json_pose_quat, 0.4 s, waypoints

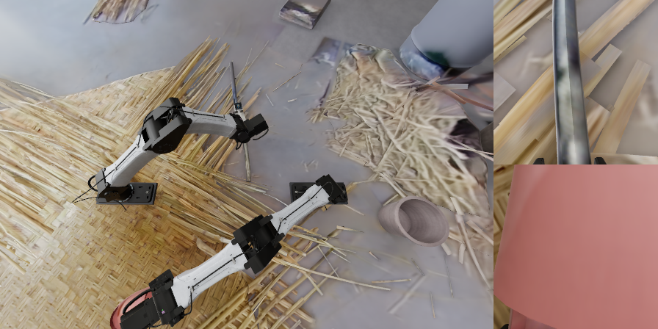R -333 177 54, -22 38 -90, 81 58 4, 79. L 339 -63 39, 70 9 -71, 15 -99 2, 32. Camera -128 -91 746, 36 0 -93, 0 -100 0
{"right": {"position": [-0.333, 0.177, 0.054], "rotation": [0.188, -0.443, -0.868, -0.122], "gripper": 0.079}, "left": {"position": [0.339, -0.063, 0.039], "rotation": [0.020, -0.922, -0.075, -0.379], "gripper": 0.032}}

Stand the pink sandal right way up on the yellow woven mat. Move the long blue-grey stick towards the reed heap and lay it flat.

{"right": {"position": [-0.347, 0.180, 0.052], "rotation": [0.222, -0.431, -0.868, -0.105], "gripper": 0.050}, "left": {"position": [0.340, -0.051, 0.027], "rotation": [0.042, -0.923, -0.075, -0.375], "gripper": 0.000}}
